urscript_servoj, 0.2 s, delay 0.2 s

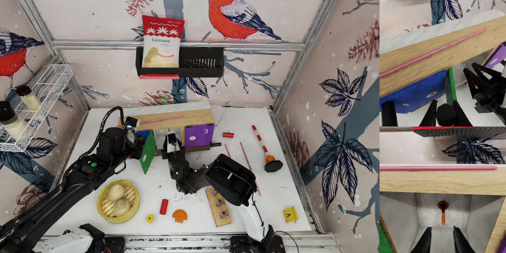R joints 52 122 58 67 39 -1, 410 40 159, 98 21 1, 21 -98 -1, 26. L joints -27 64 51 -15 -5 -3, 338 150 247, 81 -30 -50, -34 -94 0, 18. Camera -116 -31 883, 63 -2 -77, -1 -100 2
servoj([0.9061, 2.1298, 1.0045, 1.1654, 0.6883, -0.0174]) # right
rq_move(182) # right
servoj([-0.4698, 1.1225, 0.8841, -0.2682, -0.0860, -0.0582]) # left
rq_move(204) # left

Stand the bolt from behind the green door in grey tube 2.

servoj([0.8924, 2.1463, 1.0152, 1.1561, 0.6650, -0.0241]) # right
rq_move(184) # right
rq_move(255) # left
